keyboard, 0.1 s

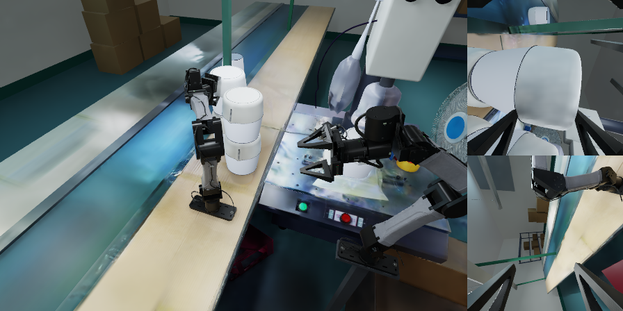R 178 433 493, -97 24 7, 24 97 3, 91. L -74 542 1103, 48 23 84, 12 -97 20, 87. Camera 910, 0 65 76, 100 0 0

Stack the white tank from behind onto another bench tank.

L> f2 x4
